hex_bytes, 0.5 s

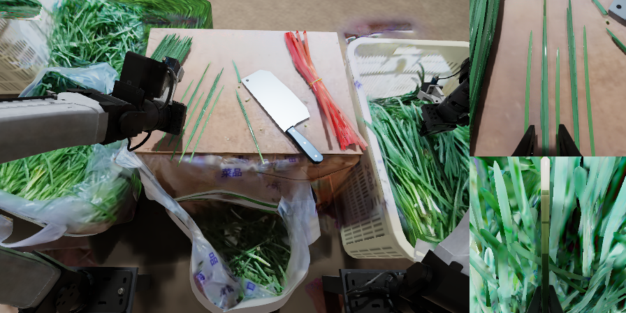R 552 631 360, 1 100 -8, 100 -2 -2, 7. L -137 512 342, 19 81 56, 95 -1 -32, 26. Camera 561, 0 91 41, 100 0 0

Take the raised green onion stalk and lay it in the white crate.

80A80682380C7E77EEF078008098127FE7E5804B9C
